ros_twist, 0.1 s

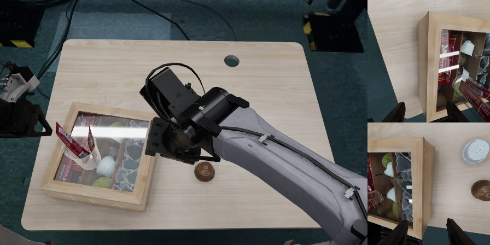R 246 19 154, 21 28 -94, -11 -94 -31, 54. L 289 302 148, 9 -33 -94, -12 -94 32, 55. Camera 2 1 727, 47 -4 -88, -2 -100 3

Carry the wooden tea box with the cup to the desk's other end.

right_twist: {linear: {x: -0.001, y: 0.020, z: -0.080}, angular: {x: 0.10, y: 0.07, z: -0.03}}
right_gripper: {position: 0.053}
left_twist: {linear: {x: -0.001, y: -0.012, z: -0.038}, angular: {x: -0.07, y: 0.11, z: -0.03}}
left_gripper: {position: 0.054}
